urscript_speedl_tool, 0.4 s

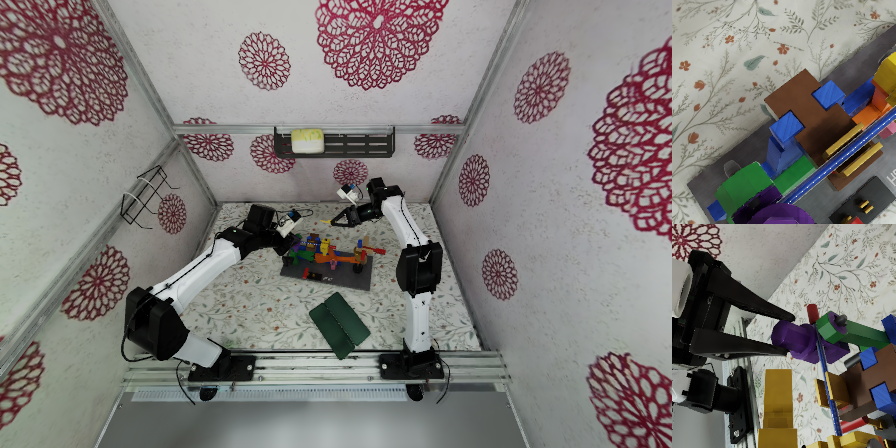R -5 613 514, -94 33 -12, 19 77 61, 14. L -152 671 485, 48 72 50, 66 8 -75, 24. Camera 887, 0 77 64, 100 0 0

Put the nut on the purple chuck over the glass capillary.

speedl(in_tool([0.000, 0.000, 0.000, 0.00, 0.00, 0.00]), a=5) # right
rq_move(255) # right
speedl(in_tool([0.001, -0.006, 0.000, -0.43, 0.01, 0.44]), a=5) # left
rq_move(195) # left
